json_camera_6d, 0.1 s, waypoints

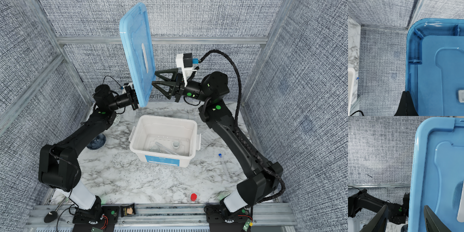R -56 -121 522, -95 -26 -14, 12 -76 63, 49. L -125 -109 747, 91 -36 23, -9 -69 -72, 1. Camera 877, 0 -64 -77
{"right": {"position": [-0.056, -0.121, 0.522], "rotation": [0.271, -0.589, -0.762, 0.122, -0.764, 0.634], "gripper": 0.049}, "left": {"position": [-0.125, -0.109, 0.747], "rotation": [-0.415, -0.634, 0.653, -0.089, -0.686, -0.722], "gripper": 0.001}}

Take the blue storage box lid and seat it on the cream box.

{"right": {"position": [-0.057, -0.123, 0.524], "rotation": [0.270, -0.593, -0.759, 0.140, -0.755, 0.640], "gripper": 0.048}, "left": {"position": [-0.125, -0.110, 0.734], "rotation": [-0.412, -0.661, 0.627, -0.095, -0.653, -0.751], "gripper": 0.000}}
